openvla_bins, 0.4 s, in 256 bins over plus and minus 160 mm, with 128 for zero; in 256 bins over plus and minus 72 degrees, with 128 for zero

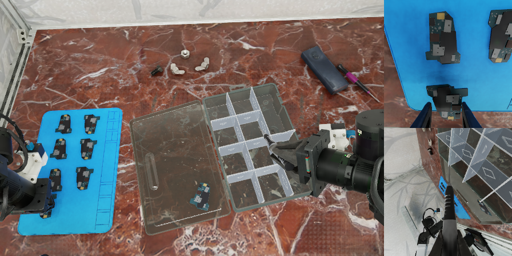R 158 46 586, -69 -16 70, 26 85 46, 13. L -334 171 700, 6 44 89, 100 -6 -3, 34. Camera 726, -6 -46 -89

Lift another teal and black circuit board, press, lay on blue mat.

127 129 128 128 128 127 0 130 141 134 124 125 118 0
